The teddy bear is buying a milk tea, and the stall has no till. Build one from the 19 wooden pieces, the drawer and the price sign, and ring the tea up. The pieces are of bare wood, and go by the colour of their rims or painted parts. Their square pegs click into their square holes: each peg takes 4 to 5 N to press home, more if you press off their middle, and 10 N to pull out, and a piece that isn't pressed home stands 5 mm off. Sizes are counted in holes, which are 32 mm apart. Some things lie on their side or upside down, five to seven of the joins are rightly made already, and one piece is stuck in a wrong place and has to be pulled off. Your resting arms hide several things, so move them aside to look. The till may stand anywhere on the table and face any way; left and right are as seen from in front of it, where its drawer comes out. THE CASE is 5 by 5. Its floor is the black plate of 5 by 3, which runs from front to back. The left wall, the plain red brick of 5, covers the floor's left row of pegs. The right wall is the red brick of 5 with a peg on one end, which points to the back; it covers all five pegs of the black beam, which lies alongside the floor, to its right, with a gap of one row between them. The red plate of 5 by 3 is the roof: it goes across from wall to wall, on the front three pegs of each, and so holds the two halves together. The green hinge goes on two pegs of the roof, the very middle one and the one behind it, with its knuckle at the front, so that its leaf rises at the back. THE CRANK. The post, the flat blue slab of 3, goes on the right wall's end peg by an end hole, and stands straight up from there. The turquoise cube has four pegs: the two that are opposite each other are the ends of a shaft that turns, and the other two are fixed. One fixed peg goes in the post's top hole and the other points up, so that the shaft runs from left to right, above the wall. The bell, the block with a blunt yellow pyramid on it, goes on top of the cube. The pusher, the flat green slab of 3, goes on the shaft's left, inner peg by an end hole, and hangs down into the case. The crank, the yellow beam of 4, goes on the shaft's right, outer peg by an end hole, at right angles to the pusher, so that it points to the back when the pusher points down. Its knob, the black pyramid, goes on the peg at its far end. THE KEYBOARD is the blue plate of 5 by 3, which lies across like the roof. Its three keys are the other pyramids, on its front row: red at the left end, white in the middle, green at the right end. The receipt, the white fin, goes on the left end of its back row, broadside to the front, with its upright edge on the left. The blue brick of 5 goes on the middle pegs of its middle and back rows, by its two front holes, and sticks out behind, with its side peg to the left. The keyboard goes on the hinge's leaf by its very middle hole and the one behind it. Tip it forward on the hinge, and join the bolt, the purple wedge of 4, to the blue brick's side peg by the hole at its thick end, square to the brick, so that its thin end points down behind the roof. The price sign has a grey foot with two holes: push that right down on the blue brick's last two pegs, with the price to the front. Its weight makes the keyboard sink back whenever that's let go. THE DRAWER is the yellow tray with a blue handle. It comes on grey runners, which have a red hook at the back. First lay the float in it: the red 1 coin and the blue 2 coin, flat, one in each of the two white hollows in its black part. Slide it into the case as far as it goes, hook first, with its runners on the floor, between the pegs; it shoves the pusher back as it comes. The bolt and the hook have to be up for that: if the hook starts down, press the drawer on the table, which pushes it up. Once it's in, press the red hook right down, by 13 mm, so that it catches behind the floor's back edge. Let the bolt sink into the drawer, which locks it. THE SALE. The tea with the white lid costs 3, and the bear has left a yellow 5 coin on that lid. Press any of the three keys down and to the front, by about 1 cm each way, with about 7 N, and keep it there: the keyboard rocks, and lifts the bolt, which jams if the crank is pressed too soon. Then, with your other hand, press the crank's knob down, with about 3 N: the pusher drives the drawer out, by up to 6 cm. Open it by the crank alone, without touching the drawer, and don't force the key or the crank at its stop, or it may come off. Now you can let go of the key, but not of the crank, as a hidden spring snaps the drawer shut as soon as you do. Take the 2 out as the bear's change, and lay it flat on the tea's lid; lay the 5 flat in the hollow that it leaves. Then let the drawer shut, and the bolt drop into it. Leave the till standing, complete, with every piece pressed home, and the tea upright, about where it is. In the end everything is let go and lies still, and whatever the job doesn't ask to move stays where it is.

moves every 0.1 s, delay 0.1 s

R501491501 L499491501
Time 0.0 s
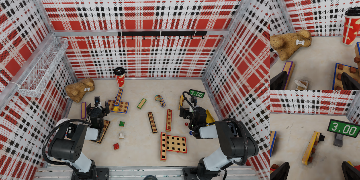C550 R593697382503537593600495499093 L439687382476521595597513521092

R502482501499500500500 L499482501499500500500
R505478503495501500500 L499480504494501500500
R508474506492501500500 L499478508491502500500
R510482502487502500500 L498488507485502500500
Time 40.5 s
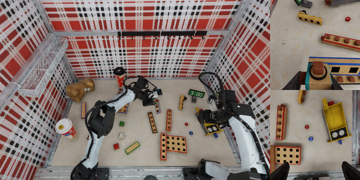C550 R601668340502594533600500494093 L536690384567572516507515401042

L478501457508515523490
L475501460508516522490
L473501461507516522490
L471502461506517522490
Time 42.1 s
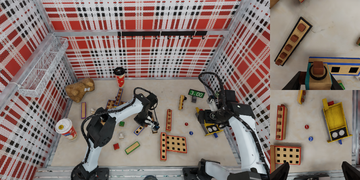C550 R601668340502594533600500494093 L516702351508600502431507427042

L494512497500506509490
L496507497500504506490
L497506497500503504490
L496508497500502504490
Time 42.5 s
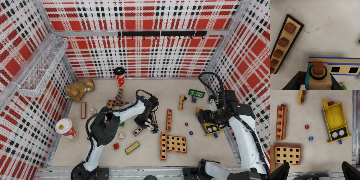C550 R601668340502594533600500494093 L515707351503600501427503431042

L495511496499501505490
L494514495499501505490
L493512494499501505490
L493509494499501505490
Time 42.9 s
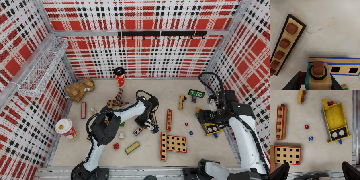C550 R601668340502594533600500494093 L516708352504600502427504432042

L494505495499501505490
L494504495499501505490
L494504494498501505490
L494504494498501505490
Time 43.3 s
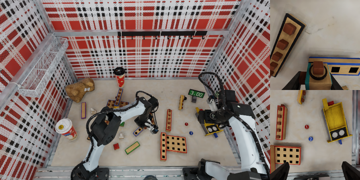C550 R601668340502594533600500494093 L516709352503600502427504432042

L494504494498501505490
L494504494498501505490
L494503494499501505490
L494502494499501505490
L494501494499501504490
L494501495498500504490
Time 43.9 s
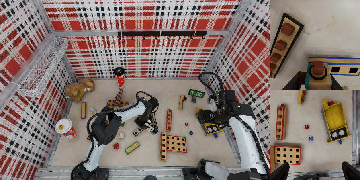C550 R601668340502594533600500494093 L516710351503600502427503432042

L494501495498500504490
L494501495498500504490
L494501495498500504490
L494501494498500504490
L495501496499500504490
L497500497
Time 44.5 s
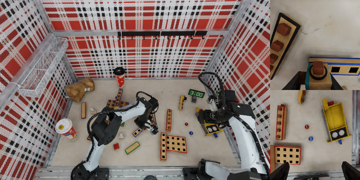C550 R601668340502594533600500494093 L515710351501600501427501432042

L499499498
L499499498
L499499499
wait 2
L500499499
L499499499
hold
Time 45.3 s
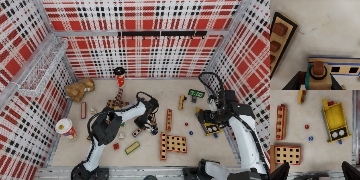C550 R601668340502594533600500494093 L514711350499600501426500432042

L500498499
L500498499
L500500499
L501501499
L501503499
L501505498
L501506499
L501507499
L500508499
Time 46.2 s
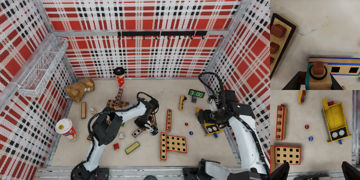C550 R601668340502594533600500494093 L514711350499600500426500433042

L500508498
L500508498
L500507498
L500506498
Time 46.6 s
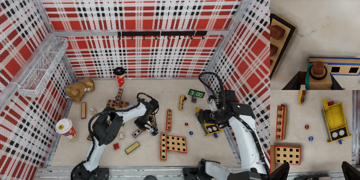C550 R601668340502594533600500494093 L515712350499600500426500433042

L499505498
L499504498
L499504498
L499504499
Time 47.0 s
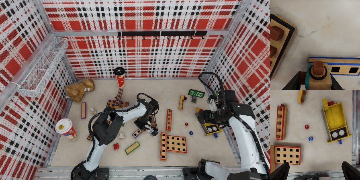C550 R601668340502594533600500494093 L515713350499600501426500433042

L499504499
L499504499
L499503499
L499503499
L499503499
L500503499
L500503499
L500502499
L500502499
L500502499
L500502499
L500502499
L500502499
L500502499
L500502499
L499502499
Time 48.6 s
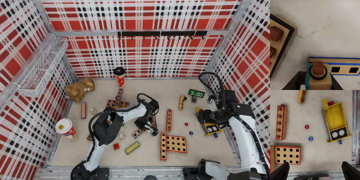C550 R601668340502594533600500494093 L515713350499600501426500432042

hold
hold
hold
R500500500500500500460 L499500500500500500518
R500500501500500500460 L499500500500500500518
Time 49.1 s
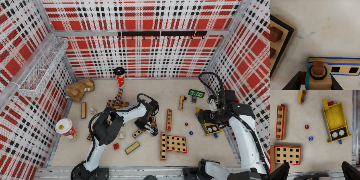C550 R601668340502594533600500494084 L515714350499600501426500432044

R500500500500500500475 L500500500500500500513
hold
hold
hold
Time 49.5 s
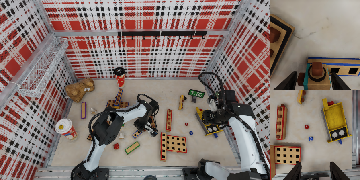C550 R601668340502594533600500494051 L514714349498600500426499432059

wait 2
R494503507498500501500 L501489501
R489507514496501503500 L502479502
R483512523494502504500 L497466505501497499500
R479512529494503504500 L491456508502495498500
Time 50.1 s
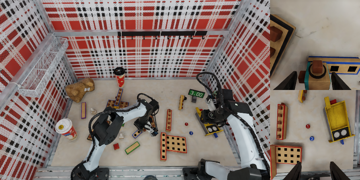C550 R599670342500596529600501495051 L515712350498600501426499432059

R482508527497504503500 L487457506501494499500
R479509527497505503500 L478453509502490497500
R476512527496506503500 L472451513504486496500
R474514528495506502500 L468453513504484495500
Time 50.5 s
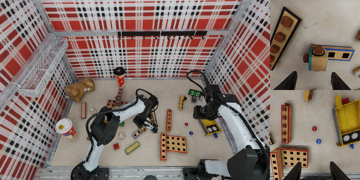C550 R592675349497598521600505494051 L512704352499600501431500428059

R472519527495507502500 L467457512505483495500
R472520524495507501500 L466463509504482495500
R472519522495507500500 L467469506503483496500
R472520521495507499500 L466472505503483496500
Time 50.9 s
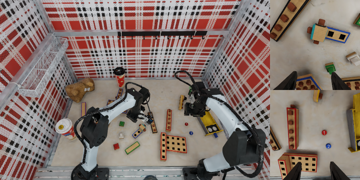C550 R582683357495599512599506490051 L501693357503600507447507416059

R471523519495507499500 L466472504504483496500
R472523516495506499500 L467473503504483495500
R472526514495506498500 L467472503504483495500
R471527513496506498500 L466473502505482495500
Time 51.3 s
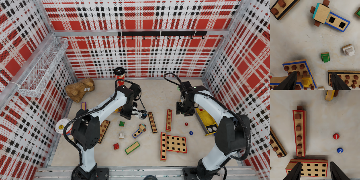C550 R573690361496600505599505486051 L492688359505599510460511409059

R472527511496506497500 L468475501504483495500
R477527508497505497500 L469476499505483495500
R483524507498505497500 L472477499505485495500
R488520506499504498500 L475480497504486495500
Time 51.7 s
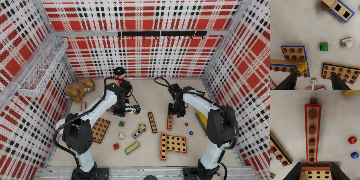C550 R564700363498600500599502483051 L481682360506599515479516404059

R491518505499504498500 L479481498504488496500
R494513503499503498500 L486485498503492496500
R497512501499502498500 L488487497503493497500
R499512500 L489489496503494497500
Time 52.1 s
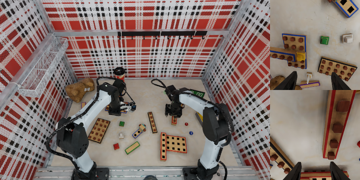C550 R561704364498600500598502480051 L476679361506598517489518402059

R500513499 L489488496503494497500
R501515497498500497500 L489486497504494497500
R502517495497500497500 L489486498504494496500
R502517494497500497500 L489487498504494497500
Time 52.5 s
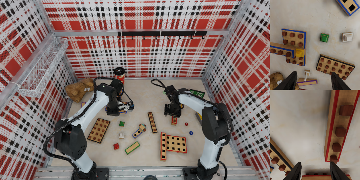C550 R561705365497600501598503480051 L474678360506598518493519402059

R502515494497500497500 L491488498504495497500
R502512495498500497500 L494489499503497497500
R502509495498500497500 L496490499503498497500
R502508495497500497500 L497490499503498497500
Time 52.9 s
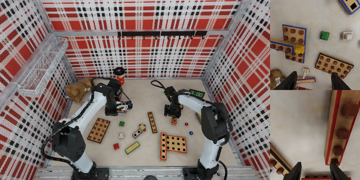C550 R561707365497600501598503480051 L472677360506598520497520402059

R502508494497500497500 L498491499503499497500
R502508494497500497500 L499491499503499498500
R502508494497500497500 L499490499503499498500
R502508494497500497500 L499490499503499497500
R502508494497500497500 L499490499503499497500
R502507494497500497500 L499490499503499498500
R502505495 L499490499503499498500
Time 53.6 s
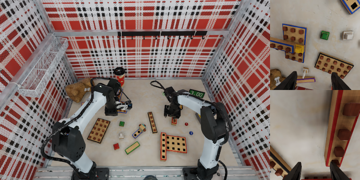C550 R561709365499600500598501480051 L471677360506598519498520402059

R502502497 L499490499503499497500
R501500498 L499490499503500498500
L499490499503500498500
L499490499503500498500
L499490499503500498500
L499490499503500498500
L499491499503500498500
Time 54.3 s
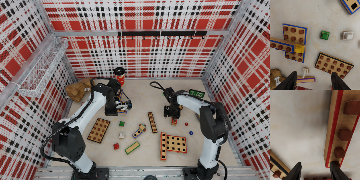C550 R561709365500600500598500480051 L471676360506598520498521402059

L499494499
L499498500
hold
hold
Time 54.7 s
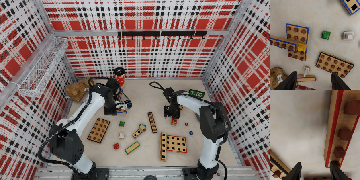C550 R561709364500600499598500480051 L471674359507597523499523403059

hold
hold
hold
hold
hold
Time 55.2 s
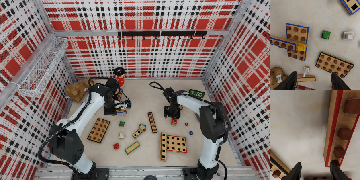C550 R561709364500600499598500480051 L471675359507597522499522403059

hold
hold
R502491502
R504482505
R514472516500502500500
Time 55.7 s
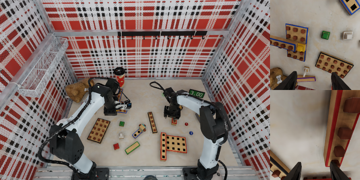C550 R561709364501600498598499480051 L471675359508597522499522402059

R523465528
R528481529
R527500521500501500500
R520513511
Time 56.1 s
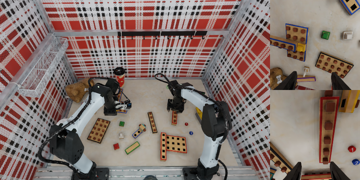C550 R569701372500600500597500475051 L471675359508597522499522402059

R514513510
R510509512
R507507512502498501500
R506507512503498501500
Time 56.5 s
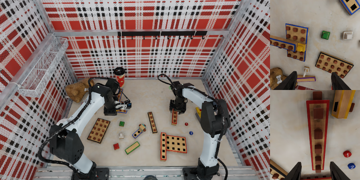C550 R572705373501600496597498475051 L471675359508597522499522402059

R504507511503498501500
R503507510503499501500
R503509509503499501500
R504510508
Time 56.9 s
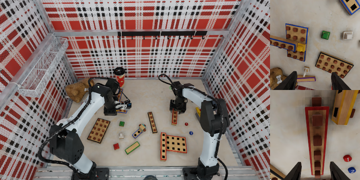C550 R572707374501600497597499476051 L471675359508597522499522402059

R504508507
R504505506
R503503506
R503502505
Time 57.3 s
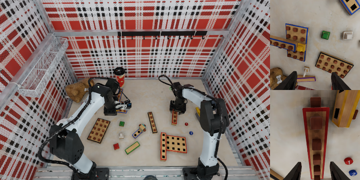C550 R573709374501600497597498476051 L471675359508597522499522402059

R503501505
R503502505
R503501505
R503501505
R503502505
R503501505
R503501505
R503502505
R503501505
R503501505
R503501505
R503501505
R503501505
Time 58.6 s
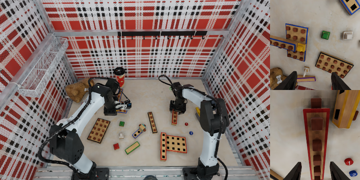C550 R573709375501600497597499476051 L471675359508597522499522402059

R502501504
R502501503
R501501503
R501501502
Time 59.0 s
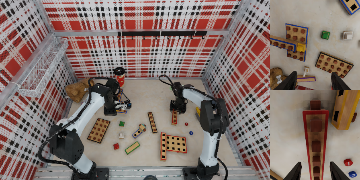C550 R573709375501600498597499476051 L471675359508597522499522402059

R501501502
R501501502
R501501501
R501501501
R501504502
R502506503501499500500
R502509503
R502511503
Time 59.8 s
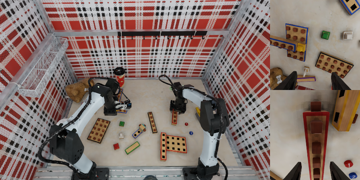C550 R573710375501600498597499477051 L471675359508597522499522402059

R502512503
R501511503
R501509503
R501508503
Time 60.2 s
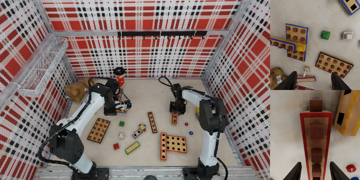C550 R573714375501600498597499477051 L471675359508597522499522402059

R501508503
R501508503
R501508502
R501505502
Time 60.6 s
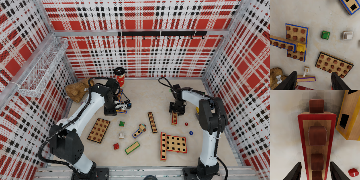C550 R573716375501600498597499477050 L471675359508597522499522402059

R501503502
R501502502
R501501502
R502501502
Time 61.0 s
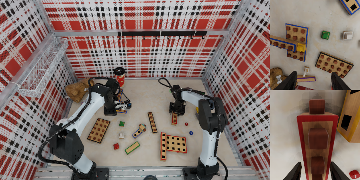C550 R573716375500600499597499477050 L471675359508597522499522402059

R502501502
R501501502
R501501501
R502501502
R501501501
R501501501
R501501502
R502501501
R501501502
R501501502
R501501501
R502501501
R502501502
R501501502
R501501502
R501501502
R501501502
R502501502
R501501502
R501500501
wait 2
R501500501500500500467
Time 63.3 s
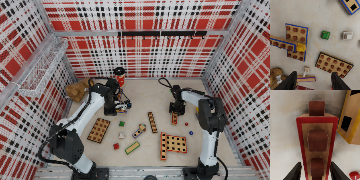C550 R573717376501600499597499477050 L471675359508597522499522402059

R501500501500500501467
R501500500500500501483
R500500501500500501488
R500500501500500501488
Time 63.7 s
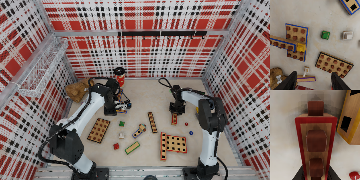C550 R573717376500600499597499477031 L471675359508597522499522402059

R500500501500500501487
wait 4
R500490501
R499479501
R487465499500496500490
R473453497501492500490
R461455491501489500490
R454462485501486500490
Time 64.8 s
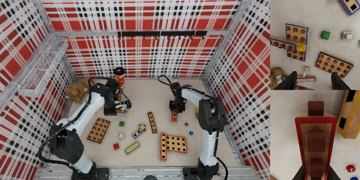C550 R569710377500600498598499482031 L471675359508597522499522402059

R455466481501486500490
R468470486502490501490
R468470488503491502490
R465470486504490502490
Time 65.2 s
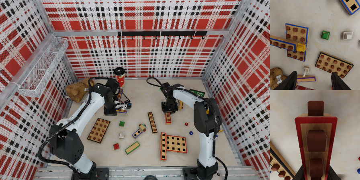C550 R557707372502600495600498494031 L471675359508597522499522402059

R459470484504488502490
R464471486504490502490
R468476487504491503490
R473480487504493503490
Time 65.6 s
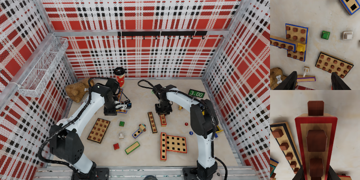C550 R547705367502600495600498507031 L471675359508597522499522402059

R475483487503493502490
R476484488503493502490
R479485489503494502490
R487489494503497503490
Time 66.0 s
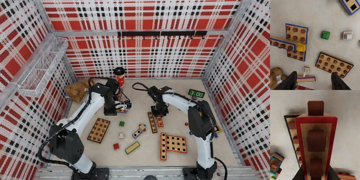C550 R540705363502600496599498514031 L471675359508597522499522402059

R492492497503499503490
R494495499503499502490
R495497498503499502490
R494498498503499502490
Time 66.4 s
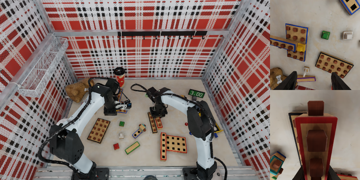C550 R539706363502600496599499515031 L471675359508597522499522402059

R495499498503499502490
R494497499503499502490
R494494499503499502490
R494492499503499502490
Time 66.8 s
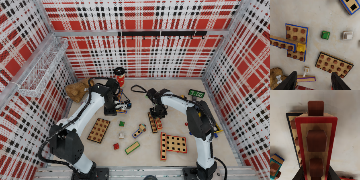C550 R539708363501600497599499515031 L471675359508597522499522402059

R495492498
R495492498
R495491498
R495491498
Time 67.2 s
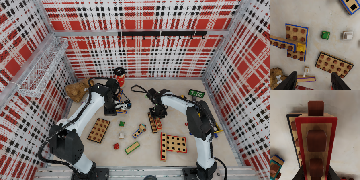C550 R539709363501600497599499515031 L471675359508597522499522402059

R495491497
R495491498
R495491497
R495491497
R495491497
R495491497
R495490497
R495490498
R497490499
R498490500
R498490501
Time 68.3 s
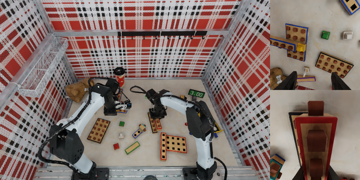C550 R538709362501600497599499516031 L471675359508597522499522402059

R498490501
R498490501
R498490501
R498490501
R498490501
R498491501
R499493500
R499497500
hold
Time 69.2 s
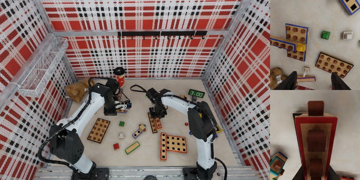C550 R538706362500600499599500516031 L471675359508597522499522402059

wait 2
R499502499
R497502498
R495504498
R493505498
